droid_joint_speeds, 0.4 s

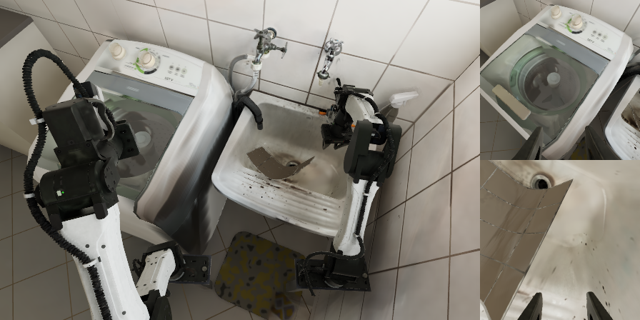R joints -7 139 114 -70 -2 -10, 441 -279 297, -9 4 -100, 5 -100 -5, 40. L joints 17 56 90 -70 -2 -1, 227 309 675, 75 28 -59, 34 -94 -1, 39. Camera -82 22 1140, 47 3 -88, 4 -100 -1

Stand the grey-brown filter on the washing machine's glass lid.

[-0.07, 0.04, -0.13, 0.06, -0.33, 0.54, 0.54, 0.00, 0.00, 0.00, 0.00, 0.00, 0.00, 0.57]
